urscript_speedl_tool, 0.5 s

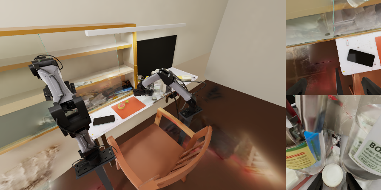R 91 666 991, 47 45 76, 86 -3 -51, 39. L -446 383 521, -25 88 41, 86 0 51, 90. Camera 689, 0 58 81, 100 0 0

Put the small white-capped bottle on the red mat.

speedl(in_tool([0.000, -0.001, 0.001, 0.00, 0.00, 0.00]), a=5) # right
rq_move(150) # right
speedl(in_tool([0.000, 0.000, 0.000, 0.00, 0.00, 0.00]), a=5) # left
rq_move(4) # left
